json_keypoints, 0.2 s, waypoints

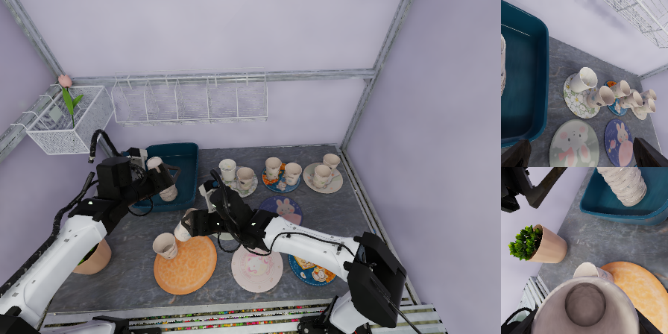R 270 96 206, 35 79 -50, 45 -61 -65, 70. L 401 178 259, 77 -44 -47, -6 -78 62, 84. Camera -63 -49 818, 65 -4 -76, -6 -100 0
{"right": {"points": [227.6, 1.3, 266.6, 249.2, 123.6, 235.0, 289.9, 68.5, 177.1]}, "left": {"points": [309.4, 231.0, 315.8, 398.0, 137.8, 291.9, 404.5, 219.1, 226.7]}}

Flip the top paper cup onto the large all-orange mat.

{"right": {"points": [166.7, 85.1, 253.7, 181.8, 173.1, 163.2, 240.8, 114.1, 154.5]}, "left": {"points": [337.5, 257.1, 324.8, 425.6, 189.3, 255.7, 434.1, 292.8, 244.0]}}
